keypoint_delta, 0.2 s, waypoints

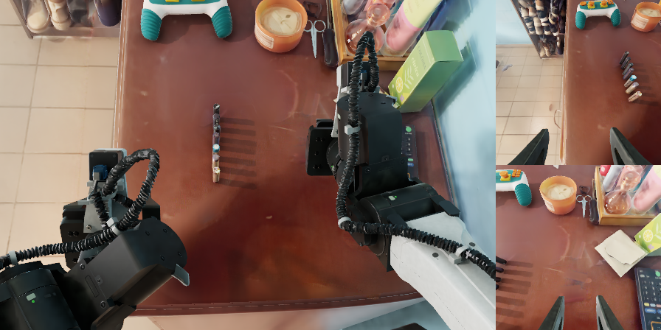R 166 611 324, -1 64 77, 100 -1 3, 30. L -115 597 201, -3 59 81, 100 1 3, 59. Camera 732, 7 92 39, 100 -7 0

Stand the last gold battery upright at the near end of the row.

done
